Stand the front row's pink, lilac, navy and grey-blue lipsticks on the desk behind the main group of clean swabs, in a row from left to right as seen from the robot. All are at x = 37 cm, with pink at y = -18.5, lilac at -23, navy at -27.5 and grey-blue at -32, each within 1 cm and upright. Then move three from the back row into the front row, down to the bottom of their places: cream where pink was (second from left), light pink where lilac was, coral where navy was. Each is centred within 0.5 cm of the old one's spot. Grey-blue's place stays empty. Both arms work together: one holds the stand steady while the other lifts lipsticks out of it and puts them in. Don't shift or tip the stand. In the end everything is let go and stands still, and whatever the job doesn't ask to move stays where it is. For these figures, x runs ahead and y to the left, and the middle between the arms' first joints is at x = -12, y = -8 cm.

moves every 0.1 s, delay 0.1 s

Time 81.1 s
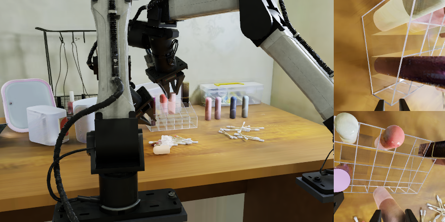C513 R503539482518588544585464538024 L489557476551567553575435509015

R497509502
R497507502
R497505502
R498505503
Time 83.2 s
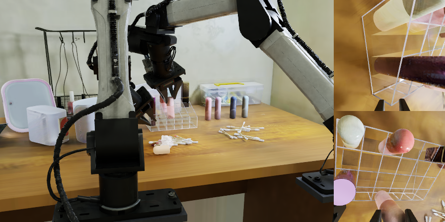C513 R502542483517587546585463538024 L489557476551567553575435509015

R501498501500500500500
R499499504502500500500
R499499504
R498499505503500501500
R498498505
R498499505
R498500505
R498501505
R498502505
R498503504
R498504504502500500500
R499505503501500499500
R499505502
R499505502
R499505502
R499505502
R499505502
R499505502
R499505502
R499505502
R499505502
R499505502
R499505501
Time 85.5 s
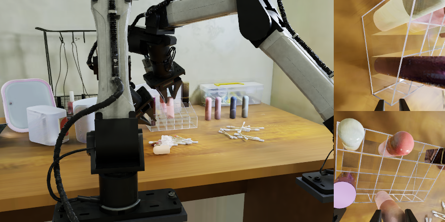C513 R501542484517587547585463537024 L489557476551567553575435509015

R500504500
R500504499
R501503498
R501495498
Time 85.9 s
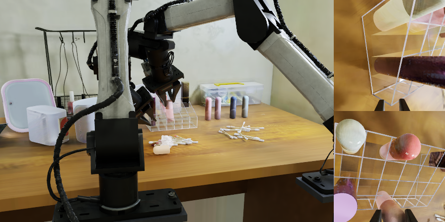C513 R501545485518586547585462537024 L489557476551567553575435509015

R500491498
R500491498
R501495494497500505500
R502498490495501509500
R501500489495501509500
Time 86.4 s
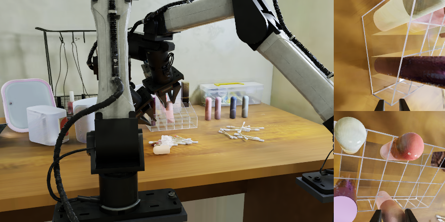C513 R501546484518587547585463537024 L489557476551567553575435510015

R500500489496500507500
R498498492497500505500
R497498493498500505500
R497496493498500504500
